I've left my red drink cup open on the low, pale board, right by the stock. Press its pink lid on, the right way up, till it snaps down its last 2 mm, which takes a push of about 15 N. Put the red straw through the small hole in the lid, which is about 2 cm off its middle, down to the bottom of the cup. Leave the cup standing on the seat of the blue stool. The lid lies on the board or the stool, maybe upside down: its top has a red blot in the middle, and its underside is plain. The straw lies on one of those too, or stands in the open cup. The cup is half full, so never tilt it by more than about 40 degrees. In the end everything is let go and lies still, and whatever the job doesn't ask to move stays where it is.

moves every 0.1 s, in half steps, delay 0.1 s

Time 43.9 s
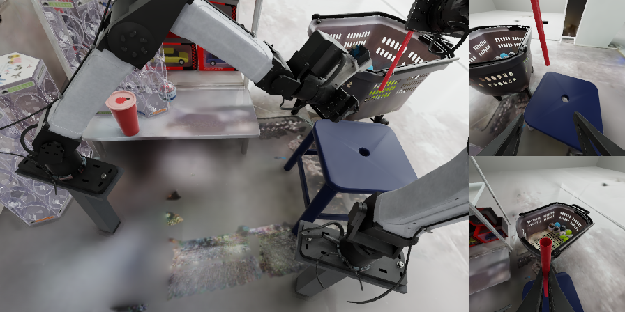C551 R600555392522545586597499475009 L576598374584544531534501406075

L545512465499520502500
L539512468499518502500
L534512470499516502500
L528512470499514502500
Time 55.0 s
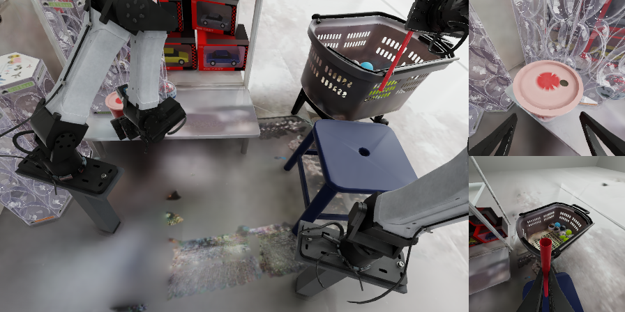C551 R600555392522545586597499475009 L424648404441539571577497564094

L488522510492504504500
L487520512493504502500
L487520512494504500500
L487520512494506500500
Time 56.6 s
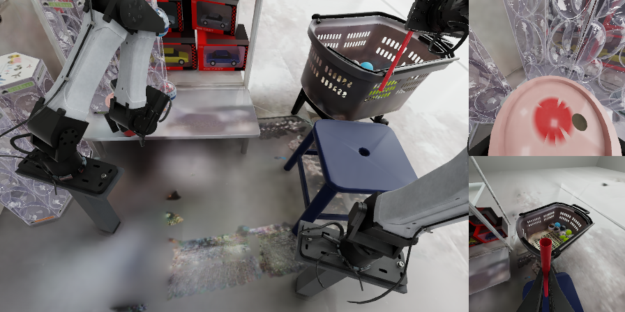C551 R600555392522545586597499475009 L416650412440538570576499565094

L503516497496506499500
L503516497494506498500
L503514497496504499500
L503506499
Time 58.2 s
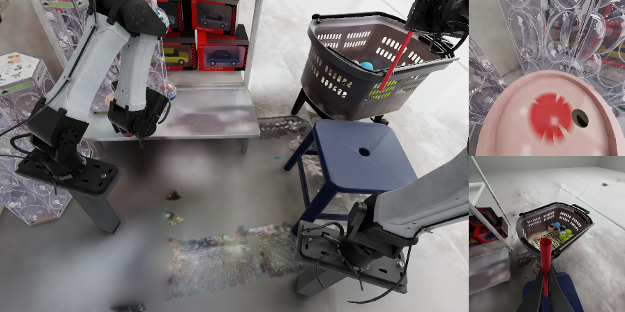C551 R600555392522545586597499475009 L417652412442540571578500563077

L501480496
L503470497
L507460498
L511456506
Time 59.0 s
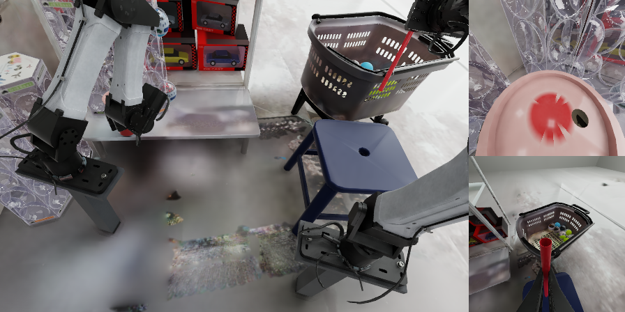C551 R600555392522545586597499475009 L416649410442543570578504562076

L510474512512496496490
L512474515512498496490
L513472517515498495490
L511474517514498497490
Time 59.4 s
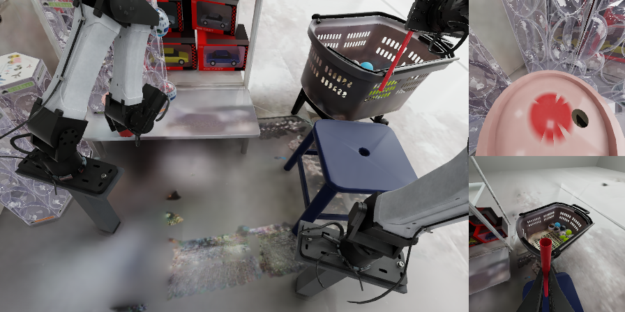C551 R600555392522545586597499475009 L416648409442543569578505562076

L507482511511498498490
L501488504506496500490
L497490503506496502490
L497492503
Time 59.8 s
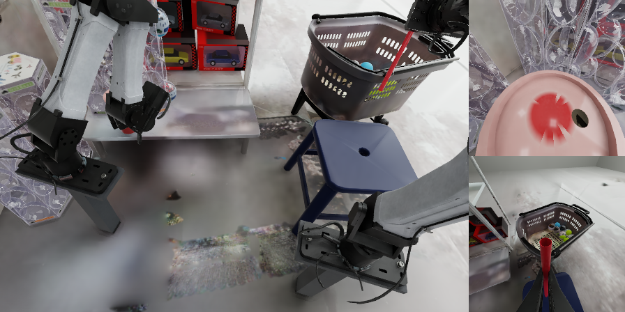C551 R600555392522545586597499475009 L417646410443542571578501563076

L497496501
hold
hold
hold
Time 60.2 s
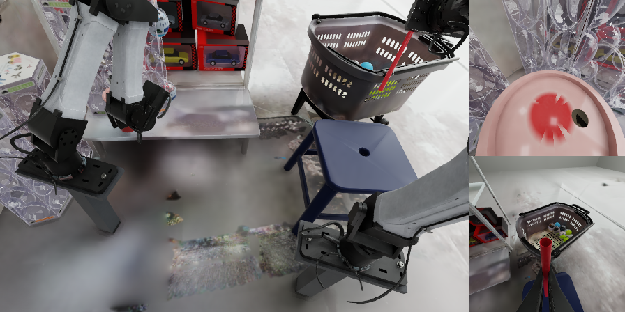C551 R600555392522545586597499475009 L417645411441540571577501564076

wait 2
L515494495498506499490
L531484492498512499490
L554474486498518499490
L566468482498522499490
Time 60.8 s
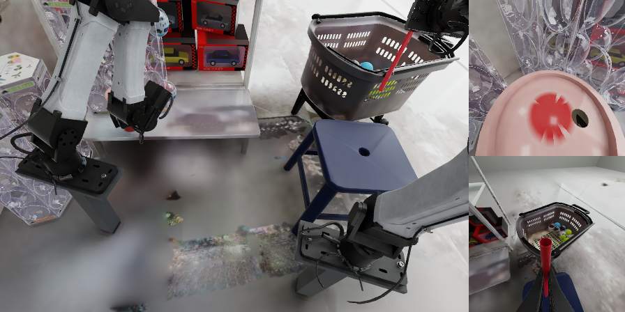C551 R600555392522545586597499475009 L421644411445540573580500560076

L570472477497526503490
L570476472494526504490
L553484472493520508490
L553482472493520508490
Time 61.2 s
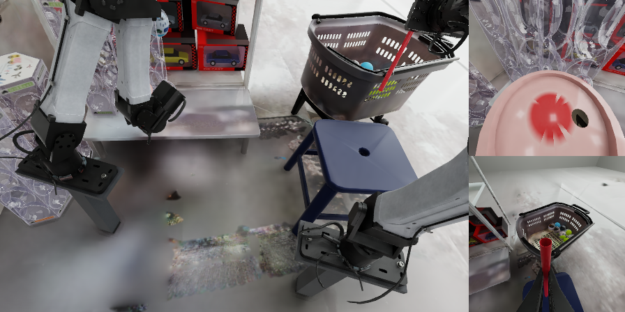C551 R600555392522545586597499475009 L435638409458539582588497547076

L558480476495522507490
L563478478495524507490
L570476483496524505490
L572474484496524505490
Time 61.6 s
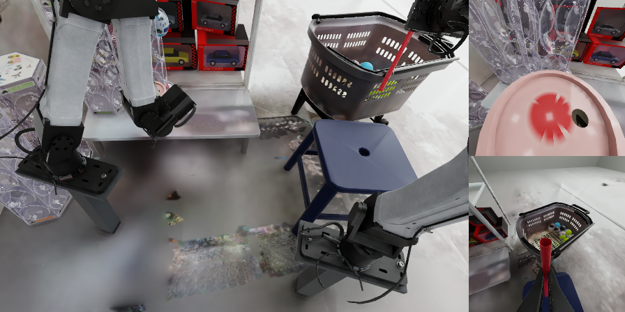C551 R600555392522545586597499475009 L446635405469540587594498534076

L572474484496524505490
L573474482495526507490
L574476482495528509490
L576476485495528509490
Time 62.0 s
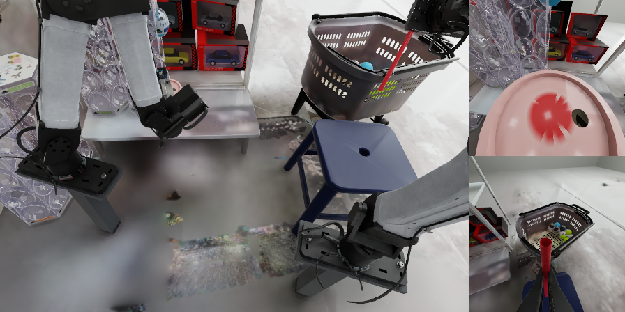C551 R600555392522545586597499475009 L459630402482539590598496521076

L580476484495530509490
L584474486495532507490
L586476485495532507490
L591474484494534506490
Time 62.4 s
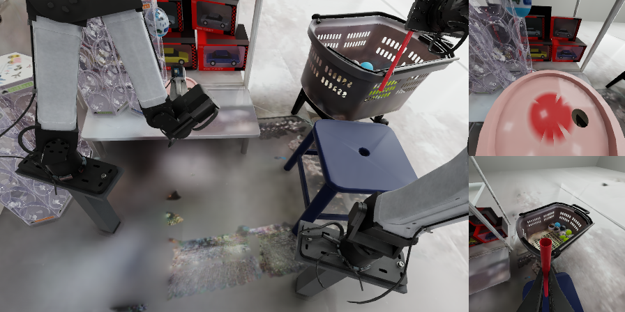C551 R600555392522545586597499475009 L471625400493537593600498508076

L597474484494536504490
L597472484492536504490
L597472484492536504490
L602470484493538502490
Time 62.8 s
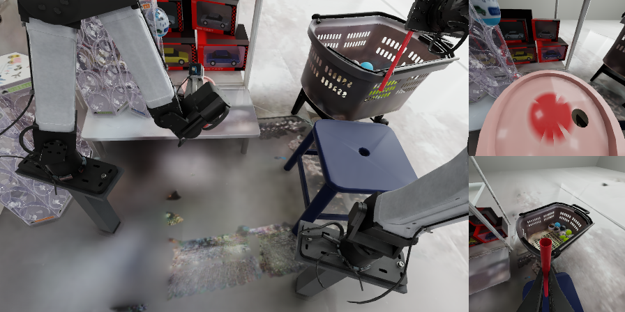C551 R600555392522545586597499475009 L484621397506537593600500494076

L602470484495538502490
L605470481495540502490
L609466480496542501490
L607466479496540499490
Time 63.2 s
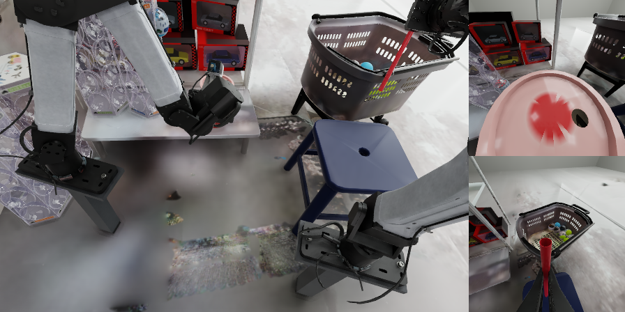C551 R600555392522545586597499475009 L496618395518538591598501480076

L610468478496542499490
L613468477496542499490
L613470477496544499490
L616474474496544499490
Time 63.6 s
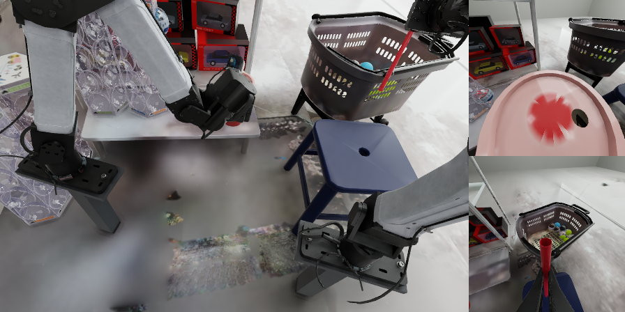C551 R600555392522545586597499475009 L510612392532538587594501465076

L615482471496546501490
L613488471497546503490
L613488469497546503490
L617486466497548503490
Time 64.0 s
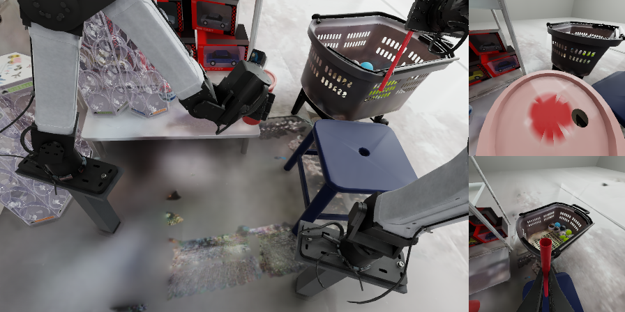C551 R600555392522545586597499475009 L523608390545538581587500451076

L615484465497548501490
L616484463497550501490
L616486461497550501490
L615486459497550501490
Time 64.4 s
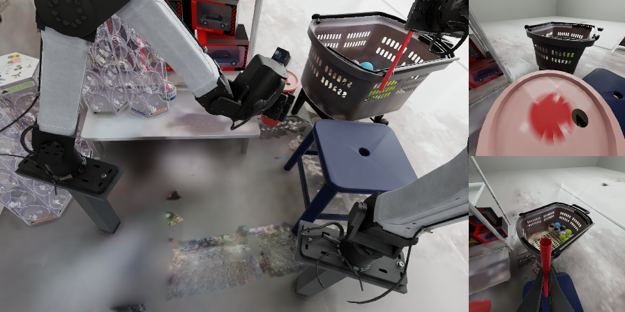C551 R600555392522545586597499475009 L537605387557539573579501438076

L616486455498552499490
L615486452498552499490
L613486452499552497490
L614486450499552497490
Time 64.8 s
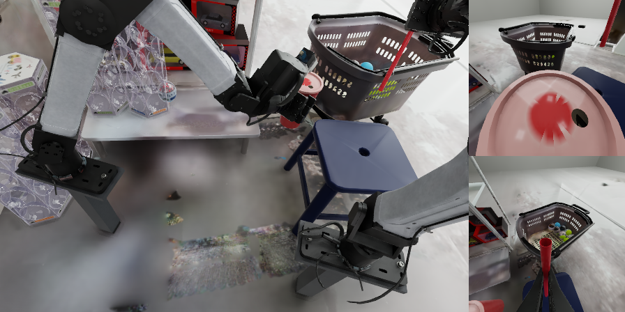C551 R600555392522545586597499475009 L551604383568540562567502426076

L615484448499554497490
L611484447499554497490
L610486444499556496490
L604488442499554496490
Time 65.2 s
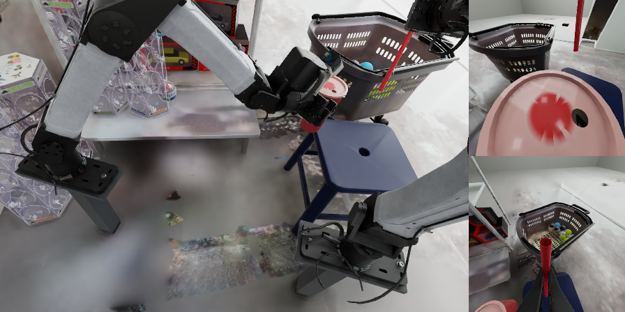C551 R600555392522545586597499475009 L565603379577541549553502415076

L594490445499550496490
L573492452499542496490
L561490454499540496490
L558486457500536494490
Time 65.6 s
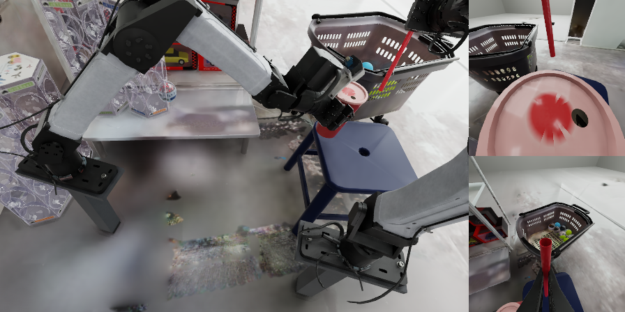C551 R600555392522545586597499475009 L575604375583542538540502409076

L557484461499534491490
L554482462499532491490
L547482464499530491490
L542480466499528491490
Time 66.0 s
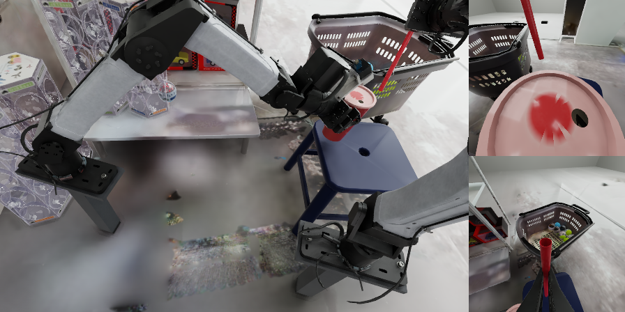C551 R600555392522545586597499475009 L580604373585543532534502406076

L540480466500528489490
L540480466500528489490
L542480466500528489490
L539480469500526489490
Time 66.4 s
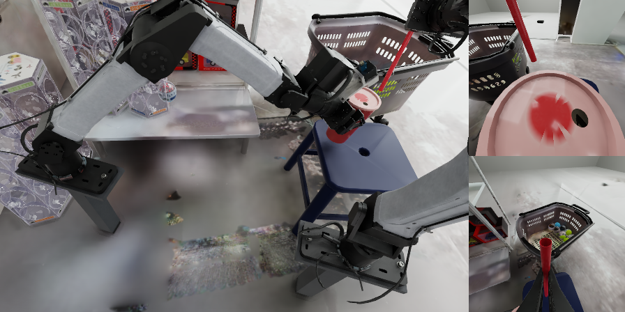C551 R600555392522545586597499475009 L583605372586543528530502405076

L532478471500524489490
L527478474500520489490
L526476475500520489490
L526474475500520489490
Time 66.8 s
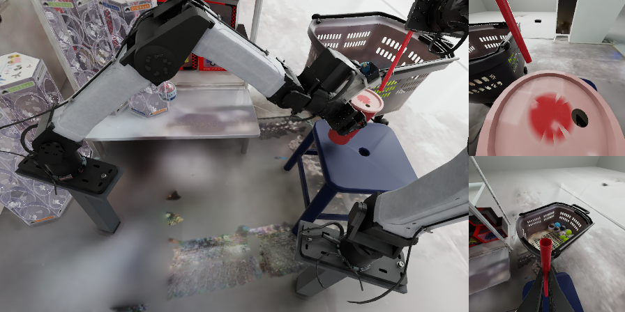C551 R600555392522545586597499475009 L584605371586544526528502404076

L526474475500520487490
L523476477500518489490
L515482482499514491490
L511486487499510491490
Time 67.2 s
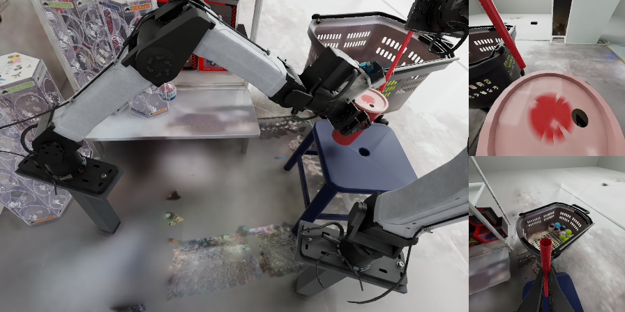C551 R600555392522545586597499475009 L586604369588542521523502403076

L507490492498506493490
L505492498
hold
hold
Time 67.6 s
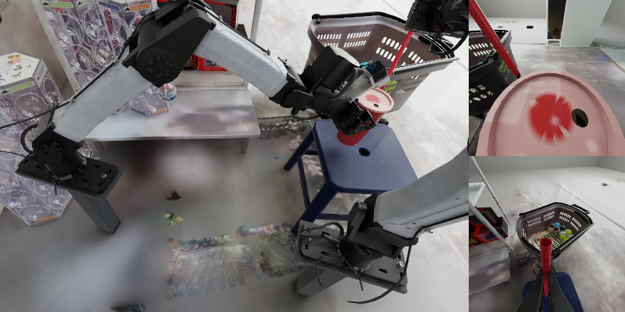C551 R600555392522545586597499475009 L587602367590539517519501402076

L499502504
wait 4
L499512502
L499524502
L499536502
L497548501
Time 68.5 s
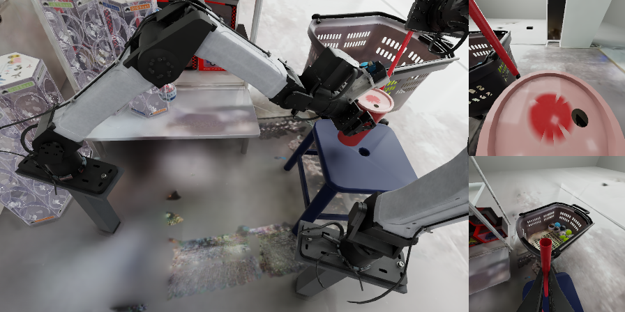C551 R600555392522545586597499475009 L588603367591538517518501402076

L496554501
L493556502
L493552502
L493544502
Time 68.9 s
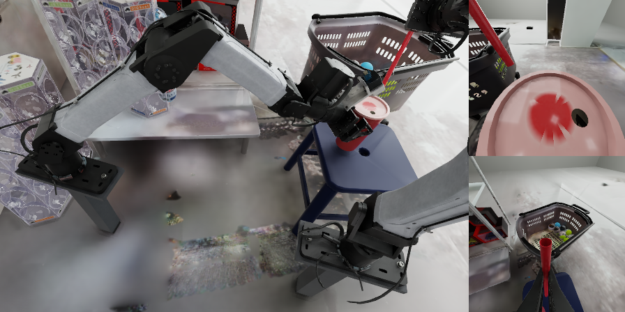C551 R600555392522545586597499475009 L588608367591538517518501402076

L491534501
L491526501
L491522501
L492520499
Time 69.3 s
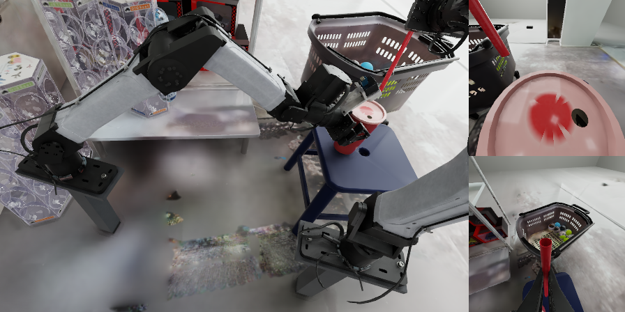C551 R600555392522545586597499475009 L588611367591538517518501402076

L491522501501498504520
L489524500500498506520
L491524501500498506514
L487534500498498512500
